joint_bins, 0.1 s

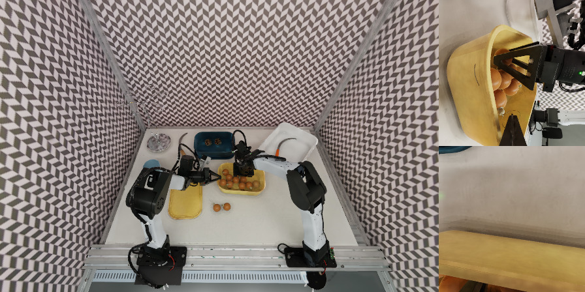R joints 36 121 89 -40 3 34, 387 -39 29, 27 14 -95, 4 -99 -13, 50. L joints -13 107 43 24 60 -41, 336 74 76, 16 -94 -31, -17 -34 92, 0. Camera -111 64 882, 63 1 -78, 1 -100 0

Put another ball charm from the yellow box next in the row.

128 128 126 131 129 128 108 128 128 128 128 128 128 0
